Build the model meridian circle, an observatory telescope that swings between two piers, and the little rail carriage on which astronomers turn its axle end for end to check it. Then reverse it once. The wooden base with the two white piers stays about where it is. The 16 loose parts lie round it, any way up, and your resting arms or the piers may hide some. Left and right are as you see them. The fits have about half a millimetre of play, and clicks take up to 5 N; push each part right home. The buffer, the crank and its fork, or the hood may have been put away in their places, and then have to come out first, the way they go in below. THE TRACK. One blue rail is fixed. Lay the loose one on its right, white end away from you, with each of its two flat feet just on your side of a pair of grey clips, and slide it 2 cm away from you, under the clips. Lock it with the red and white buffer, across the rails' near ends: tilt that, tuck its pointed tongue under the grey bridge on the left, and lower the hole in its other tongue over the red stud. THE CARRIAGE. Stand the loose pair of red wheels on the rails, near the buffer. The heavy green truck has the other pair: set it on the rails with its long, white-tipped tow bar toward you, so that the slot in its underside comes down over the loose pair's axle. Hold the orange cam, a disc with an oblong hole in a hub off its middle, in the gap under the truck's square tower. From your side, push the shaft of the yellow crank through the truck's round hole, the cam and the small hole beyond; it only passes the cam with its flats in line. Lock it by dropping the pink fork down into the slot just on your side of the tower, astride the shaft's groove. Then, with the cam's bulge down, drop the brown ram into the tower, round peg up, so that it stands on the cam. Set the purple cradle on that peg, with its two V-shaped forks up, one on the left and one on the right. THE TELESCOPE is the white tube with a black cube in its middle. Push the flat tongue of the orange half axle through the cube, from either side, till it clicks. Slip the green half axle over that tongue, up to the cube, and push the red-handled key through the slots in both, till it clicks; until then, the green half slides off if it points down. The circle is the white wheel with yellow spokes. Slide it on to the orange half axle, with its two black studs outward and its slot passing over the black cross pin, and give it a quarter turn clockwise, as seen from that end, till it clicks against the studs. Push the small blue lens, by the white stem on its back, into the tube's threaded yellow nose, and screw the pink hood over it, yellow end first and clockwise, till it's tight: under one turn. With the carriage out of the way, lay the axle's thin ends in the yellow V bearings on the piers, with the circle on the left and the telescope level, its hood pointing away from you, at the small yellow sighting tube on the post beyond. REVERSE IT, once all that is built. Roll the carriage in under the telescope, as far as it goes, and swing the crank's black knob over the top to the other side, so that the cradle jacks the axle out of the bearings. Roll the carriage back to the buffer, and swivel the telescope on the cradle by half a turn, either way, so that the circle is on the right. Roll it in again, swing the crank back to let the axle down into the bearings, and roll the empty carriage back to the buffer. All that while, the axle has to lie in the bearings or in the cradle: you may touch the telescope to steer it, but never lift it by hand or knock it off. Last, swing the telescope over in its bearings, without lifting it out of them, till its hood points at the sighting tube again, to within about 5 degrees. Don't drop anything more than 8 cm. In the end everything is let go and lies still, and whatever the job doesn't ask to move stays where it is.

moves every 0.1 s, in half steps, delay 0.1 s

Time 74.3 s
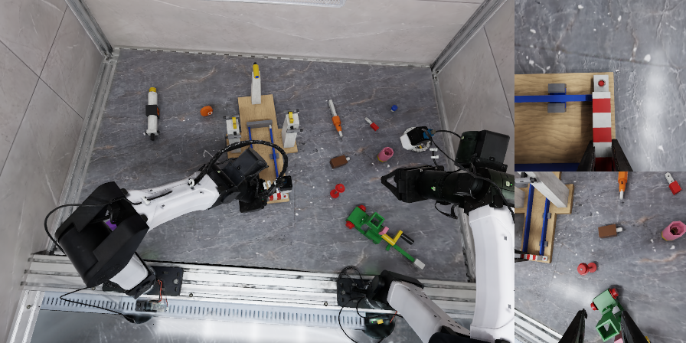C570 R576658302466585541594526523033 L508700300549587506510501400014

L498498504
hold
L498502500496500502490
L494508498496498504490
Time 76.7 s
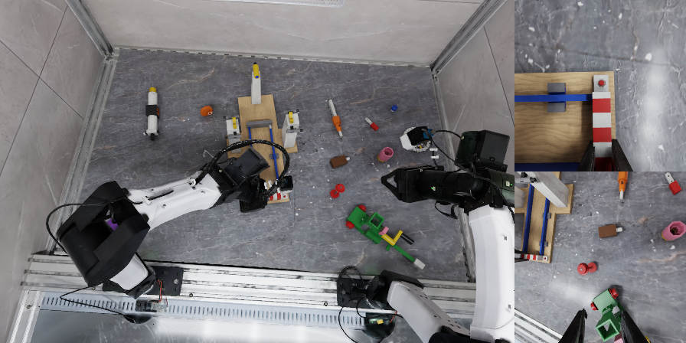C570 R576657302466585541594526523033 L508700300547588506510501400015

L504496502502500496519
L513486507501502492500
L512486505502502494500
L512486505502502494500
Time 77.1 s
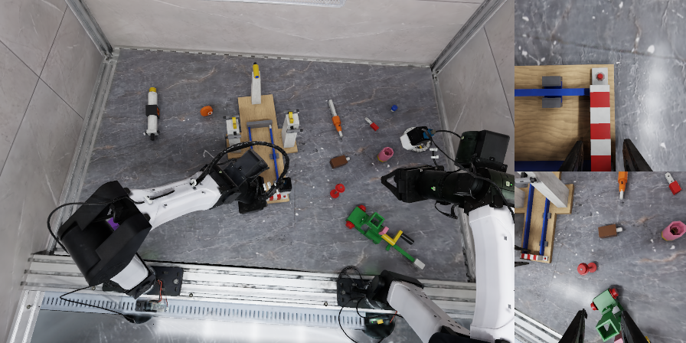C570 R576657302466585541594526523033 L507701300545589506510501401035

L512486505502502494500
L512488505502502494500
L511488507502500494500
L511488507
L510488505
L510488505
L510488505
L510488505
L510490505
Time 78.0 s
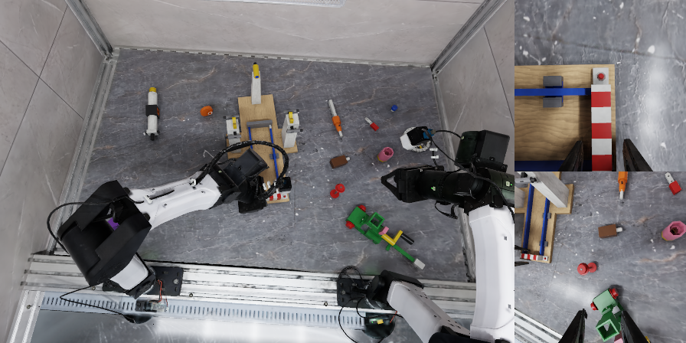C570 R576657302466585541594526523033 L507701300546589505510501401035

L510490503
L510490503
L510492501
L508492501
L506494500
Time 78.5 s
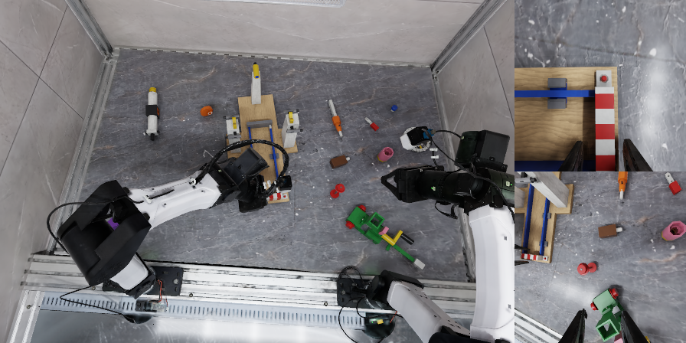C570 R576657302466585541594526523033 L507701301546589506511501401035

L506494500
L506496500
L504496500
L504496500
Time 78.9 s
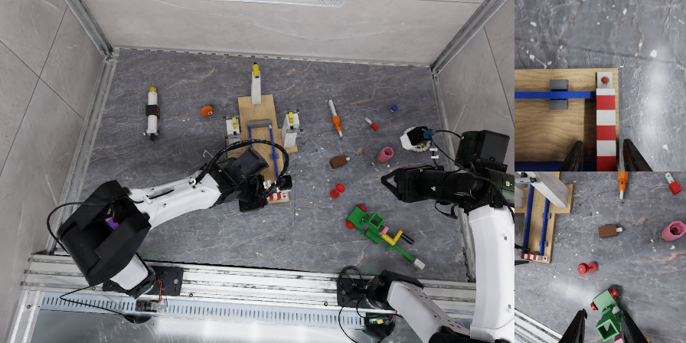C570 R576657302466585541594526523033 L507700301547588506511502401035

L502496498
hold
L494484500
L486472501
L498454504499502492492
L511440509499502484492
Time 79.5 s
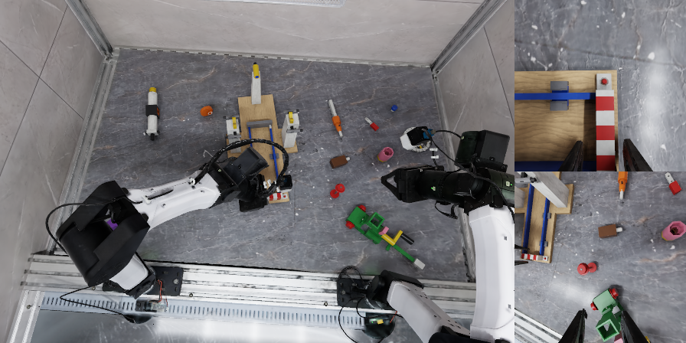C570 R576657302466585541594526523033 L508699301548588506511501401034

L539442515498506476495
L559450514498510470500
L563462512496510472500
L573472515496512468500
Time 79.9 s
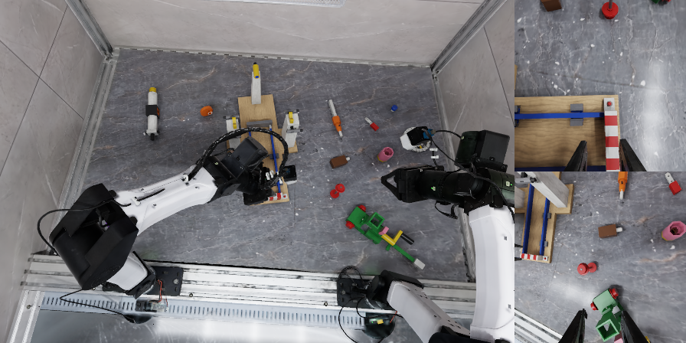C570 R576657302466585541594526523033 L514689304559581506509501400028

L579482516494512466500
L573488513494512468500
L579486514495516464500
L587482514497518460500
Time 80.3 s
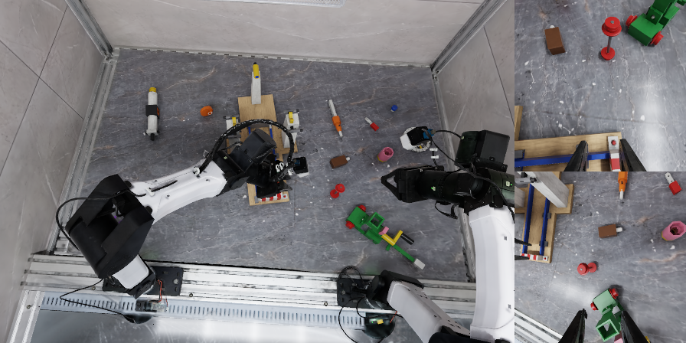C570 R576657302466585541594526523033 L524686307570571500503497400028

L573484513498516466500
L573490509497518464500
L577490509499522460500
L581506506499526456500
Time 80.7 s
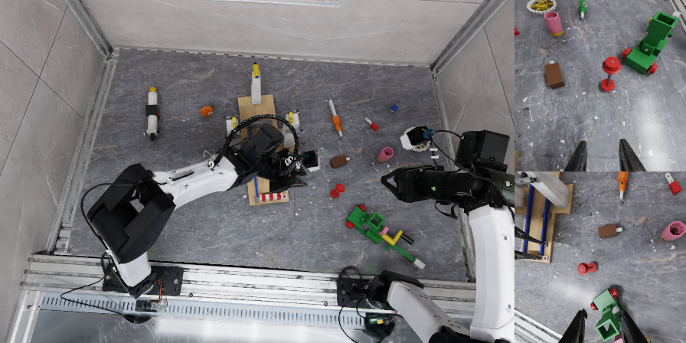C570 R576657302466585541594526523033 L535684309581558494495496400028

L570518501501526458500
L554518494501522464500
L541512491502520468500
L535504491504520470500
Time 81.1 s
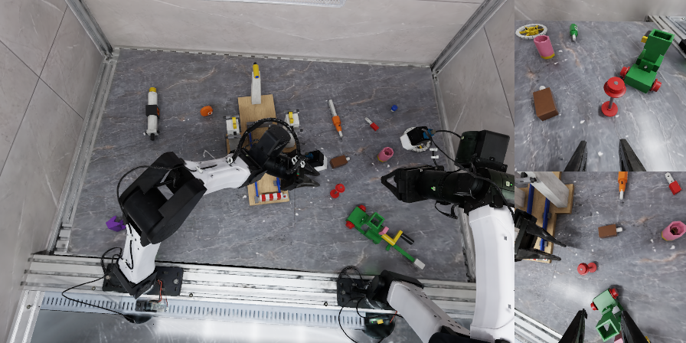C570 R576657302466585541594526523033 L544688310588544484485495401028

L531504490504518472500
L523510488504516478500
L517512489503512484500
L515512489503512486500
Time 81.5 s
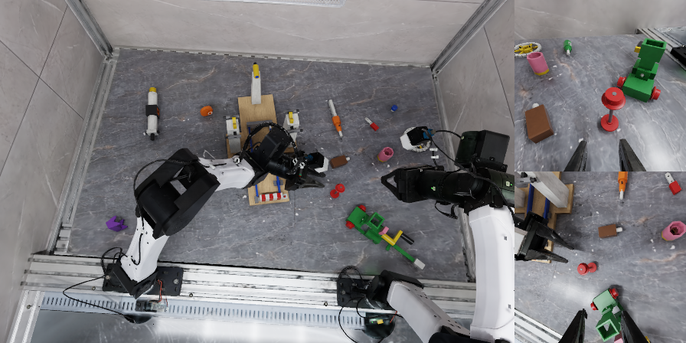C570 R576657302466585541594526523033 L547689309592534479478498403028

L513514489503512486500
L513518487503512486500
L509522485501510490500
L507518487501508492500
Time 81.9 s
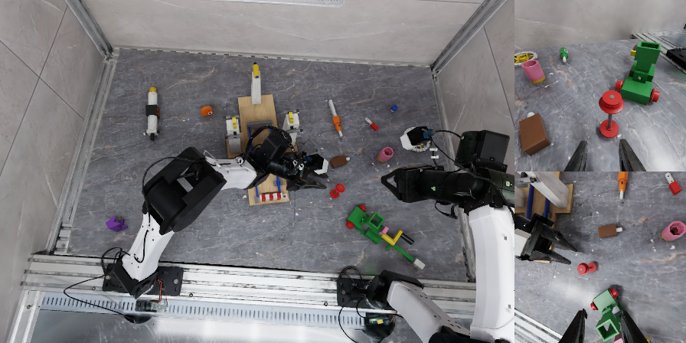C570 R576657302466585541594526523033 L549690308593528475474501404028

L505510490502506494500
L503508492
L504510494
L502514494
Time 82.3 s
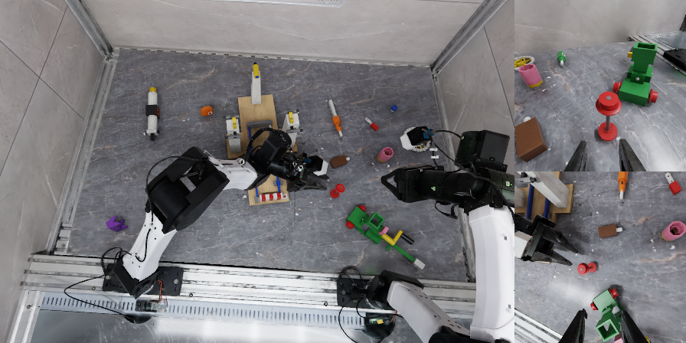C570 R576657302466585541594526523033 L549690308593526473472503404028

L502516494
L502514494
L502510496
L500504498
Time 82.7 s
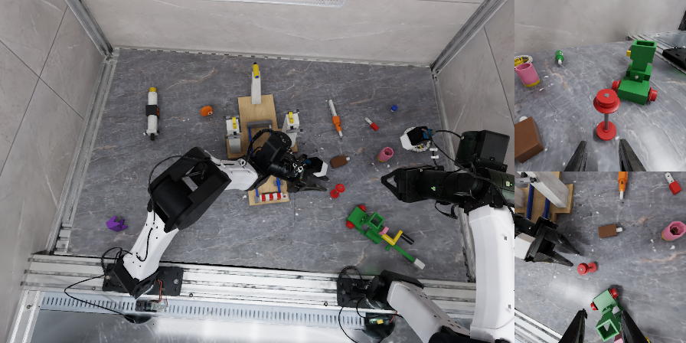C570 R576657302466585541594526523033 L550692307593526472471502404028

hold
hold
hold
hold
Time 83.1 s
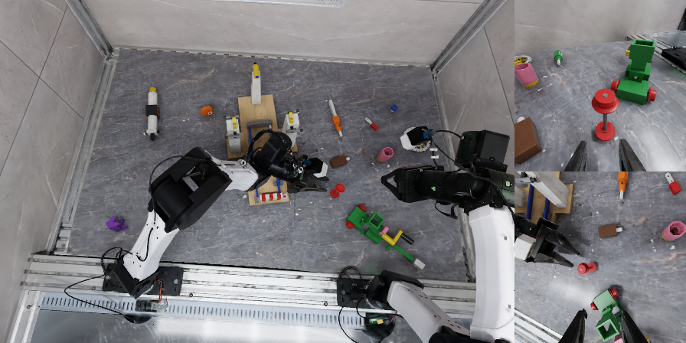C570 R576657302466585541594526523033 L550692307593525472471502404028

L516506495
L529510490
L529510490
L529510490500498504500
L524508498500496504500
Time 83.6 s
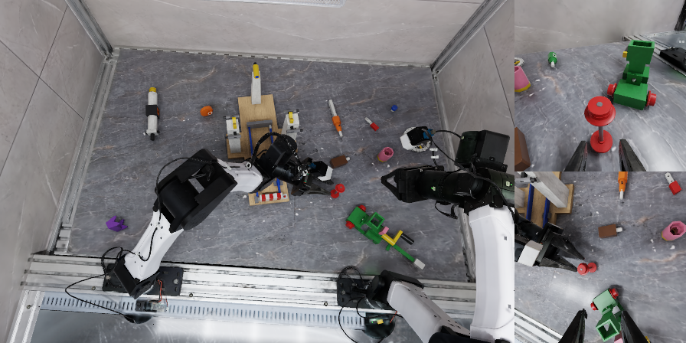C570 R576657302466585541594526523033 L553693304592525469468502405028

L524508504500494504500
L520514503500494506500
L514516503499494508500
L514516503499494508500
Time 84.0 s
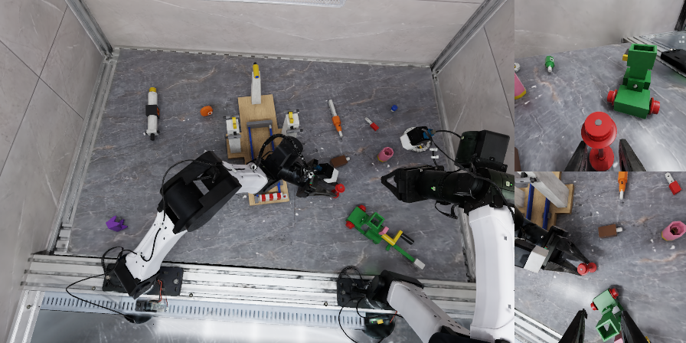C570 R576657302466585541594526523033 L557693303592524469467504406028

L514514503498494506500
L514516503498492506500
L512518503499492508500
L510514505498492506500
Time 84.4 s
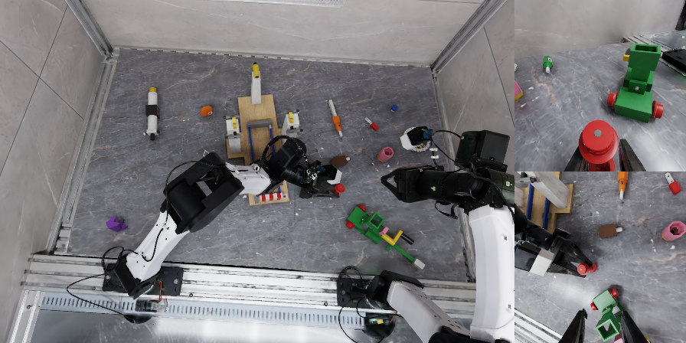C570 R576657302466585541594526523033 L559694302592525469467503406028

L509508507498494504500
L505508508498494504500
L503510508498494506500
L503508508500494504500
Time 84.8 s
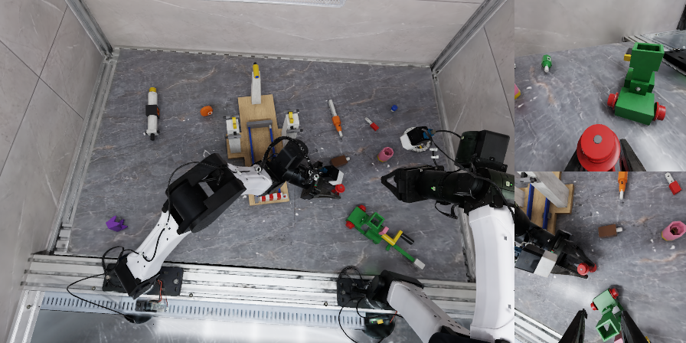C570 R576657302466585541594526523033 L560694302592525469467503406028

L503508508500494504472
L503508508500494504472
L502508506500494504490
L500508504498496504500
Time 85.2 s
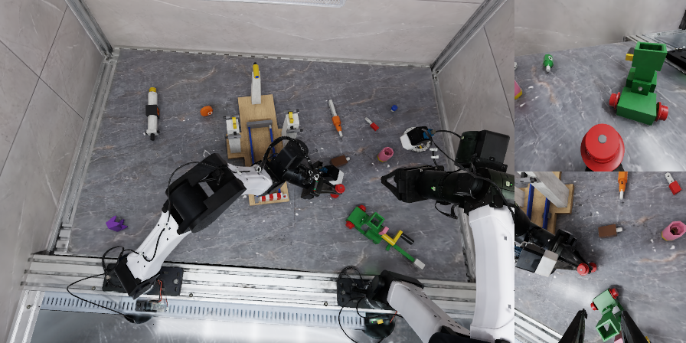C570 R576657302466585541594526523033 L560694303592525470468503405004

L500508502
L498508502
L498506500
L498508500
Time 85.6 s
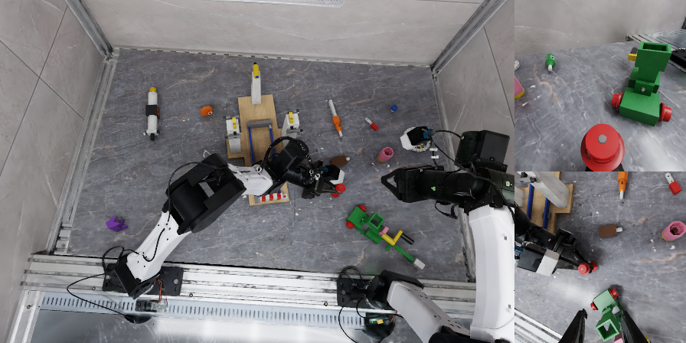C570 R576657302466585541594526523033 L560694303592526471469503405004

L498506500
L498506500
L498506500
L498506500
L498506500
L498506500
L496506500
L498506500
L498506500
L498506500
L498506500
L498486500
L500466500500500500497
L505450508498494506497
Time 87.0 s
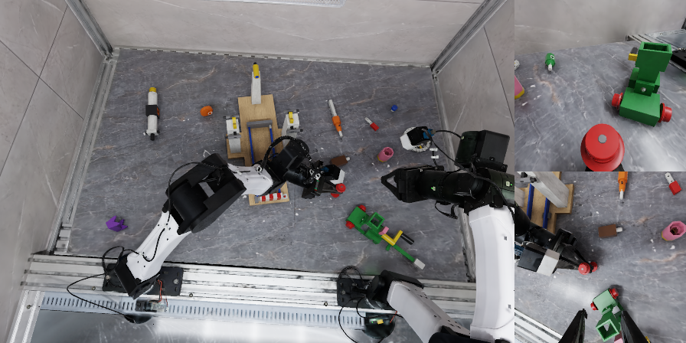C570 R576657302466585541594526523033 L560694303592526471469502405004

L509432515497490512497
L512414523496482522497
L512398527498478526497
L508394526502476530497
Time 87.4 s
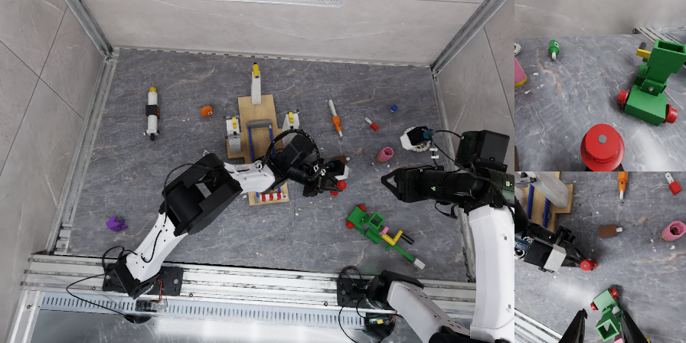C570 R576657302466585541594526523033 L561694306589537475476494403004

L504392522504476530497
L493412519506476530497
L485432515504476532497
L475448512507478536497
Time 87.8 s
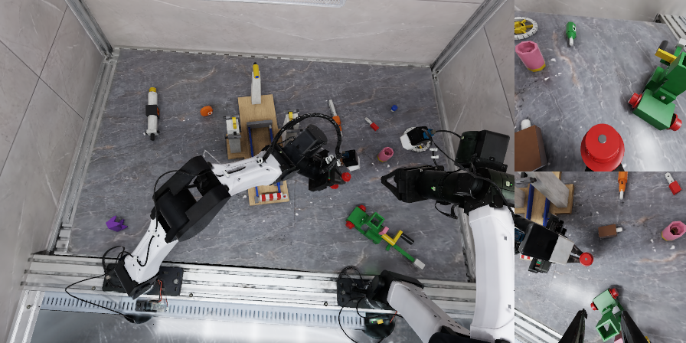C570 R576657302466585541594526523033 L561690309582556485490488401004

L471446512509478535497
L467440510510480533497
L463440509512482533497
L456436507514484533497
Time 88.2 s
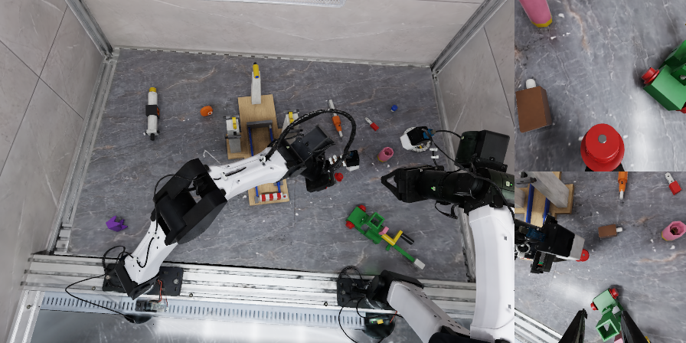C570 R576657302466585541594526523033 L555694310565576493504487401004

L454436507514484533497
L448436506516486533497
L444436504516488535497
L436440502517490537497
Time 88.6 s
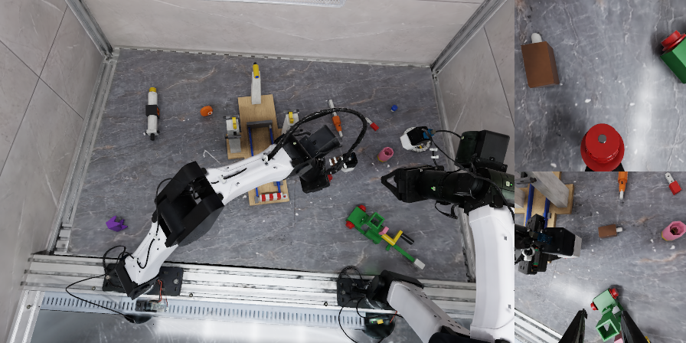C570 R576657302466585541594526523033 L546695311544590500514493401004

L434440501517490537497
L428446499517492539497
L424450497517494541497
L422452497519496541497
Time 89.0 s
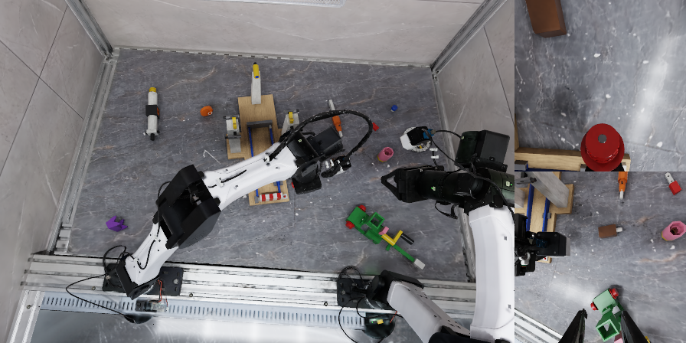C570 R576657302466585541594526523033 L535694310520598506518503402004

L420456498519498541497
L418472498519500543497
L422480501519500541497
L446480504516500527497
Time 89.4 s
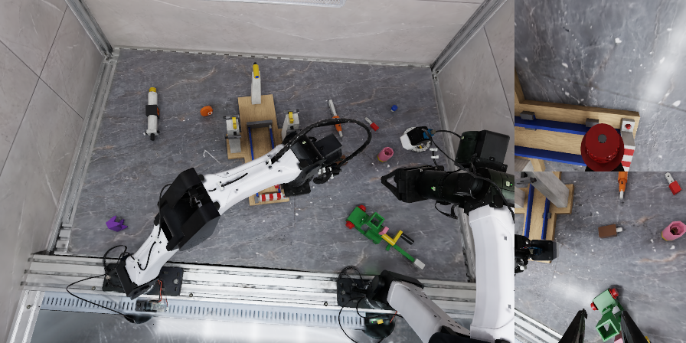C570 R576657302466585541594526523033 L522694309495599512516513402004

L452490503514500523497
L456498499512502521497
L458502499512502521497
L470496498509502513497
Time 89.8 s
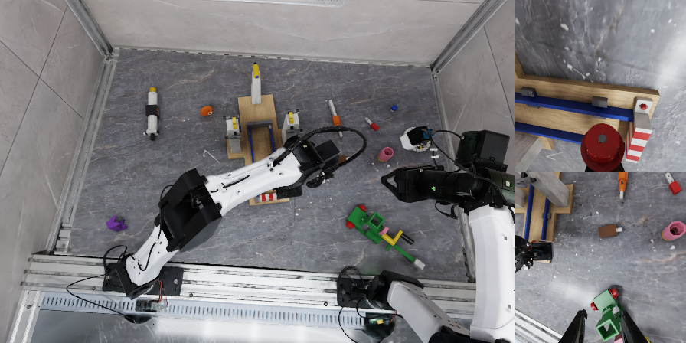C570 R576657302466585541594526523033 L515695310482597518512520403004

L478496502509500509497
L482498501509500507497
L484500501507500508497
L488500499506500506497
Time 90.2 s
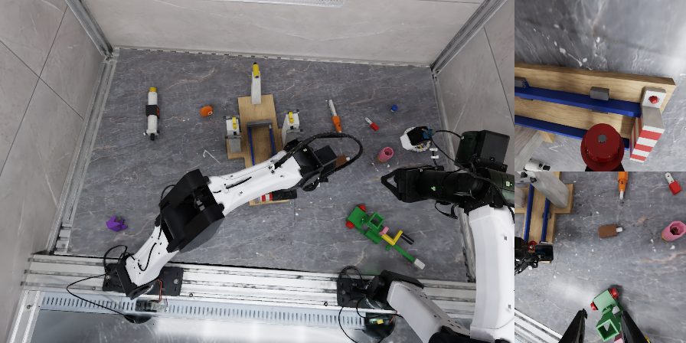C570 R576657302466585541594526523033 L511697310475595520509523403004

L492504499506500504497
L494510498
L498512498
L502508502
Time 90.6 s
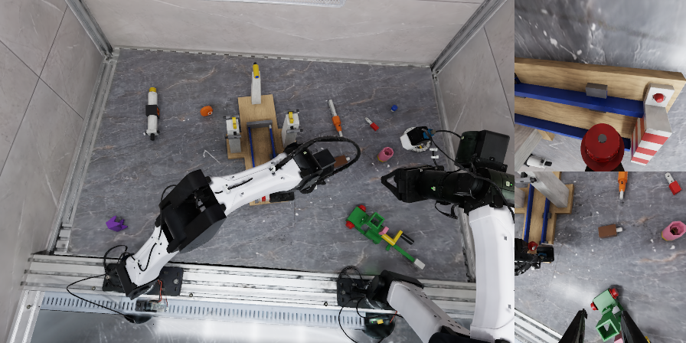C570 R576657302466585541594526523033 L509698309472594521508524403004

L504504502
L506500502
L506498502
L504498502
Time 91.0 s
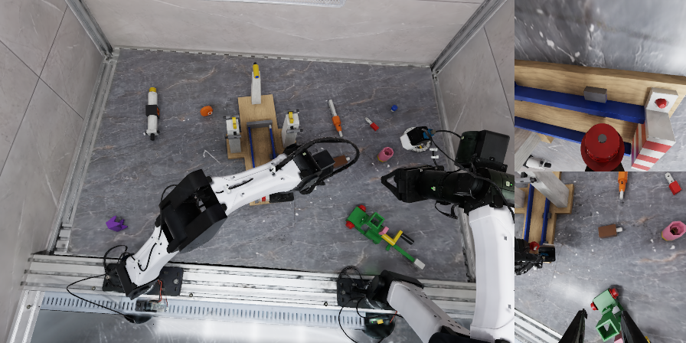C570 R576657302466585541594526523033 L509699310472593522508525403004

L504498500
hold
L502494502
L502494502
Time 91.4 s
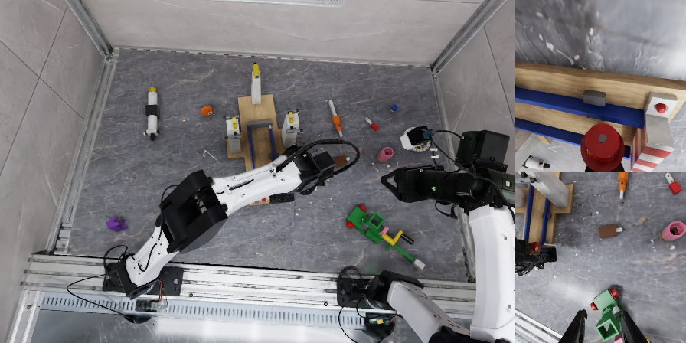C570 R576657302466585541594526523033 L509700310472593523508526404004

L500494502
L500494500
L500494500
L500494500
L500494500
L500498500
L498504500
L500506500
L500506502
hold
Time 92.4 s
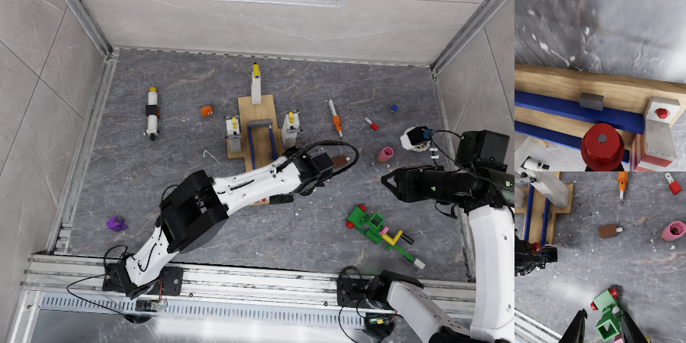C570 R576657302466585541594526523033 L509701309472593523508526404004

hold
L502500502
L502502500
hold
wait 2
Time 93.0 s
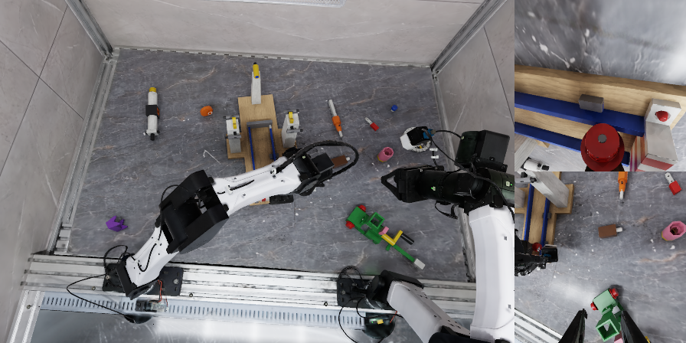C570 R576657302466585541594526523033 L509702309472593523508526404004

hold
L500500500
L498496502
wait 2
L500496500500500500514
L502496500500500500511
L502496500500500500508
hold
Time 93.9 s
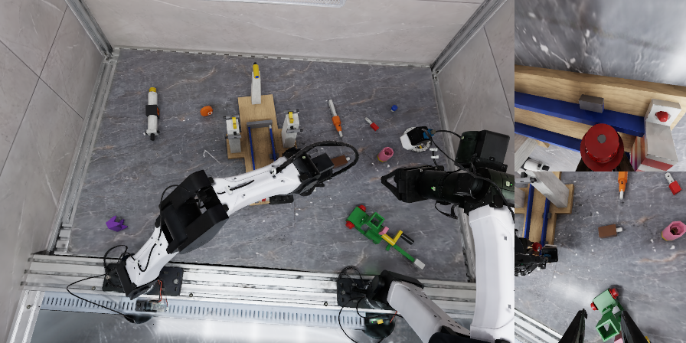C570 R576657302466585541594526523033 L509702309472593523508526404015

hold
hold
hold
hold
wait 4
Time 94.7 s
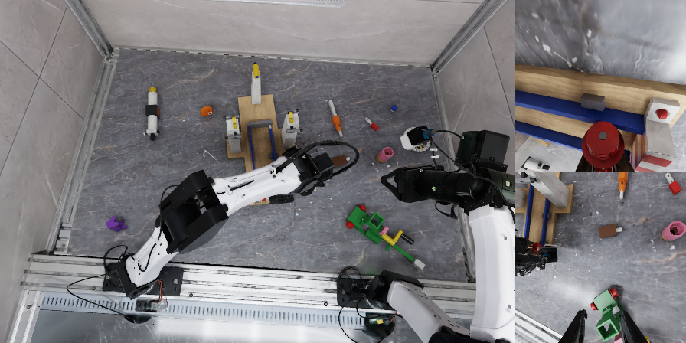C570 R576657302466585541594526523033 L509701309472593523508527404015

hold
hold
R499508492498492494524 L504486498
R499518484493484488524 L508468493
R500528474489476481513 L499452492500494494500
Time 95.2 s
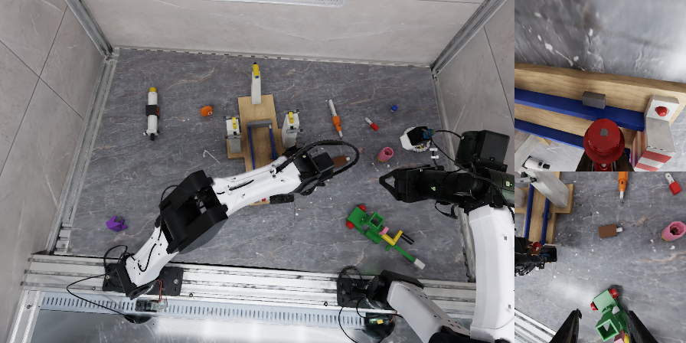C570 R576658302467585541594525524050 L510700310473593523509527404015

R501540464482468475500 L485446489499490490500
R503548458478464471500 L455446489497482484500
R507554453476462470500 L435446489498474476500
R507542461480472477500 L447466494497478480500
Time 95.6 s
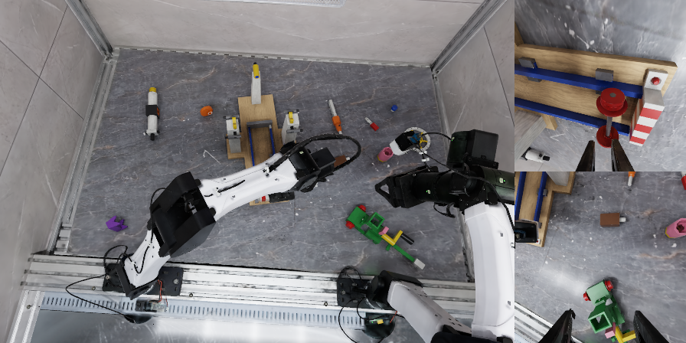C570 R575661299470590532592517536056 L507692309476594523514527405015

R507540461482472477500 L450474502498474474500
R507542459482470475500 L452482501498472470500
R505538464483474479500 L458492495496478476500
R507538461480474477500 L456478503498476470500
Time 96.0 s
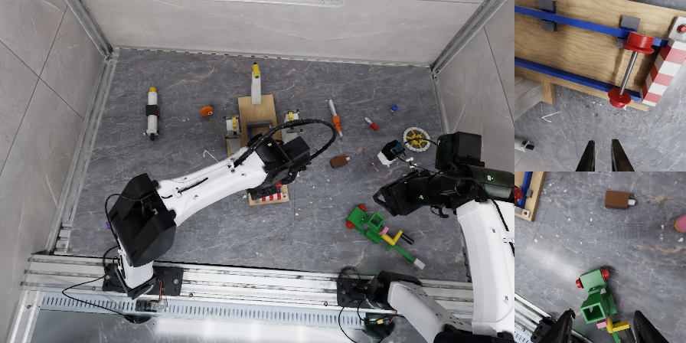C570 R575666295476594523587511548056 L495686309481596520530525408015

R509536459480472475500 L458474507500474466500
R507534461481476479500 L462486501498478472500
R509538459478474477500 L456482503498476470500
R511538457478470475500 L454482501500474468500
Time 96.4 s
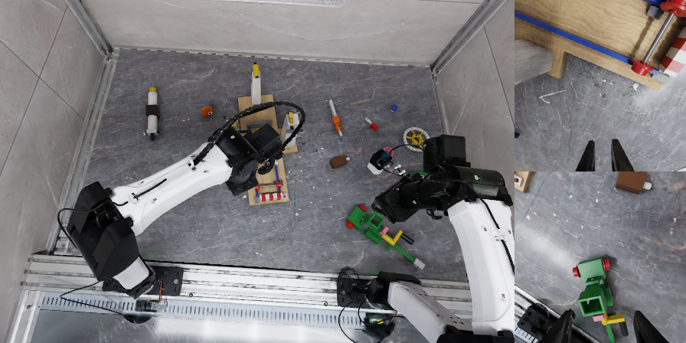C570 R575669291482597516581505558056 L486680310490598519545521413015

R509534461481474479500 L464490497498480472500
R511534461481476479500 L456484501500478470500
R513532461480476477500 L456482503500476466500
R510528465483480481500 L466492500498482472500
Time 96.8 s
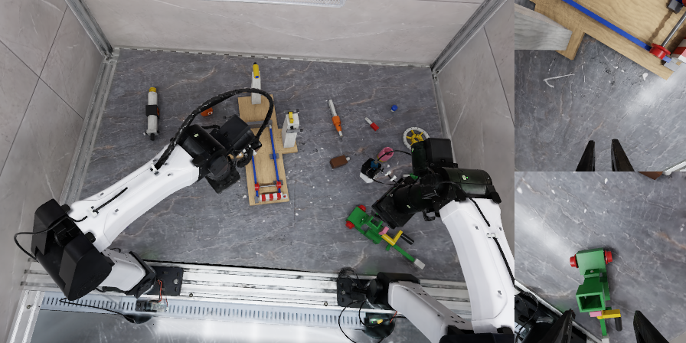C570 R575673288489599509574502567056 L476676311499598519558516420015

R512524467483482483500 L460486501500478470500
R512522469485484483500 L460486501500478468500
R510520471485486487500 L470494498498484472500
R508516473487490489500 L462486501502480470500
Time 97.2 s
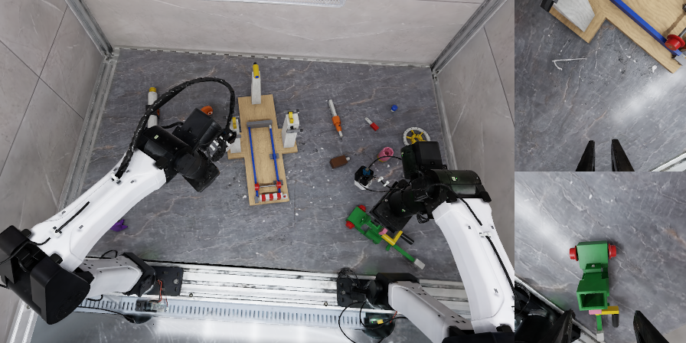C570 R575676286495600505568499573056 L466672311508598520571509430015

R511512479489494493500 L460484497504480466500
R509510479489496493500 L472490496502486472500
R507510479490496495500 L466482500504484470500
R507510479490498495500 L464480501504482468500
